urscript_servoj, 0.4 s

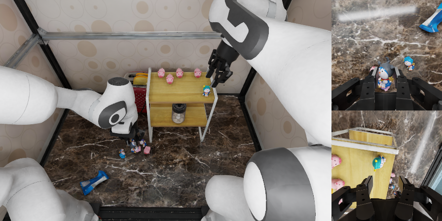R joints -11 -28 10 -126 20 96 29, 405 -235 437, -2 27 -96, -98 -18 -3, 48. L joints -44 -17 10 -158 -3 135 107, 282 89 165, -13 -2 -99, 9 100 -3, 27. Camera -137 -69 892, 64 1 -77, 2 -100 0
servoj([-0.1976, -0.4814, 0.1706, -2.1985, 0.3522, 1.6827, 0.5093]) # right
rq_move(112) # right
servoj([-0.7760, -0.2961, 0.1666, -2.7538, -0.0545, 2.3639, 1.8736]) # left
rq_move(175) # left

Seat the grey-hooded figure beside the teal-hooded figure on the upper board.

servoj([-0.2498, -0.5094, 0.1449, -2.2511, 0.5415, 1.5040, 0.9266]) # right
rq_move(110) # right
servoj([-0.7304, -0.4962, 0.1414, -2.7338, -0.2674, 2.2404, 1.4267]) # left
rq_move(255) # left
